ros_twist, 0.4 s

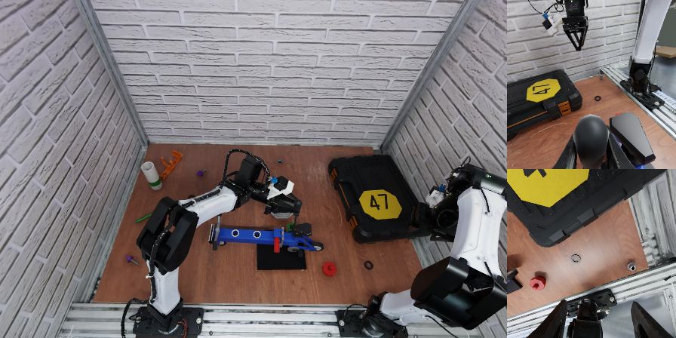R 202 -430 220, 2 -1 -100, -43 -90 0, 60. L 285 -76 215, -30 -94 -15, -94 32 -10, 25. Camera -115 66 891, 63 -1 -78, 1 -100 2

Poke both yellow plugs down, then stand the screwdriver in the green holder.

right_twist: {linear: {x: 0.000, y: 0.000, z: 0.000}, angular: {x: 0.00, y: 0.00, z: 0.00}}
right_gripper: {position: 0.060}
left_twist: {linear: {x: -0.002, y: -0.002, z: -0.014}, angular: {x: 0.11, y: 0.08, z: 0.06}}
left_gripper: {position: 0.000}
